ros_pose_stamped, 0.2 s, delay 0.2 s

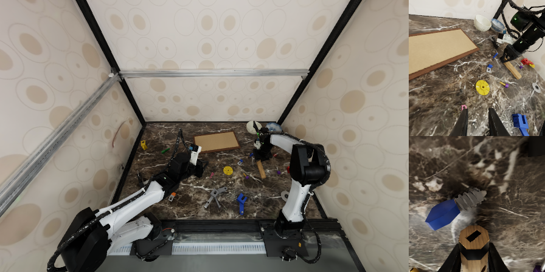R 369 -292 29, -2 0 -100, 1 -100 0, 28. L 274 60 181, 59 -67 -46, -53 -74 41, 25. Camera -55 64 799, 63 -1 -77, -1 -100 0
right_pose: {position: {x: 0.3685, y: -0.2922, z: 0.0291}, orientation: {x: 1.000, y: 0.007, z: -0.010, w: 0.002}}
right_gripper: {position: 0.0278}
left_pose: {position: {x: 0.2742, y: 0.0597, z: 0.1815}, orientation: {x: 0.839, y: -0.160, z: 0.411, w: 0.320}}
left_gripper: {position: 0.0250}

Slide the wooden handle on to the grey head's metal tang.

right_pose: {position: {x: 0.3697, y: -0.2922, z: 0.0595}, orientation: {x: 1.000, y: 0.007, z: 0.000, w: 0.002}}
right_gripper: {position: 0.0000}
left_pose: {position: {x: 0.2743, y: 0.0599, z: 0.1813}, orientation: {x: 0.839, y: -0.161, z: 0.410, w: 0.319}}
left_gripper: {position: 0.0244}
